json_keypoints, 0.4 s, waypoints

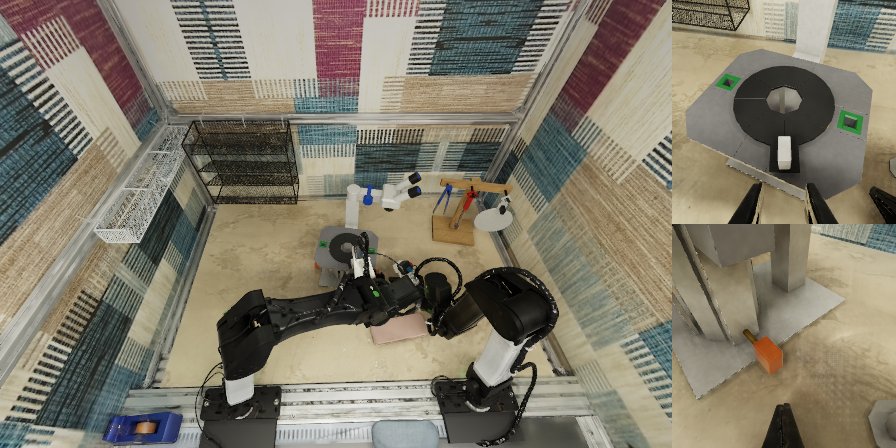R 327 -133 44, 71 56 -42, 62 -79 0, 0. L 282 -6 190, 85 16 -50, 19 -98 0, 28. Camera -112 56 884, 63 -1 -77, -3 -100 -1
{"right": {"points": [241.7, -199.9, 94.9, 321.1, -124.8, 44.3, 333.4, -140.5, 44.3]}, "left": {"points": [179.5, -25.5, 249.5, 286.3, -29.3, 189.9, 277.4, 17.7, 190.2]}}

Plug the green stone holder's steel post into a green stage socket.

{"right": {"points": [241.7, -199.7, 95.1, 321.1, -124.7, 44.4, 333.4, -140.5, 44.4]}, "left": {"points": [178.8, -25.7, 254.7, 286.1, -29.7, 195.9, 277.1, 17.6, 196.1]}}
